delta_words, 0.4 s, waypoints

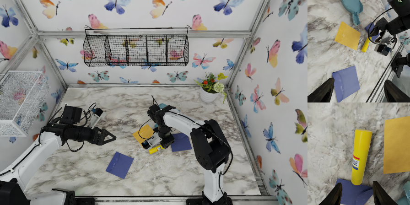R 49 823 408, 1 100 -3, -50 3 87, 45. L -201 699 379, 75 62 23, 64 -58 -51, 75. Camera 876, 0 77 64, 100 0 0

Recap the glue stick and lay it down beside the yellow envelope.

R right 3 up 49 near 5 tipaway 1 cw 1 tipleft 1 open 20 L right 0 tipaway 0 close 1
